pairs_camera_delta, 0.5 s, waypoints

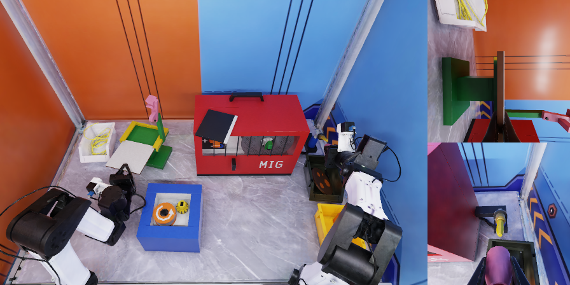R 401 22 858, -2 -32 95, 100 2 3, 27. L -314 88 888, -15 -72 67, 2 -68 -73, 6. Camera 873, 0 -65 -76

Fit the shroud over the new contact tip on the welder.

R: position x=+3 y=-20 z=-8 rotation rx=+3.4 ry=+1.2 rz=-1.0 grip=-11 | L: position x=+0 y=+0 z=+0 grip=-6
